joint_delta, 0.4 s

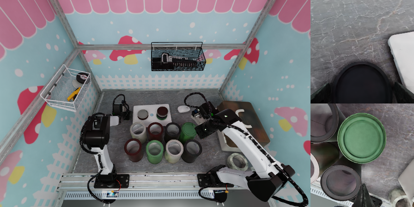R joints 26 70 76 -82 0 -1, 205 -204 209, 21 10 -97, 44 -90 1, 0. L joints -1 111 56 10 4 4, 475 286 15, 70 -8 -71, -11 -99 1, 94. Camera -115 47 878, 63 0 -78, -1 -100 0

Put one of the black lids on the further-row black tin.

L500500500500500500489
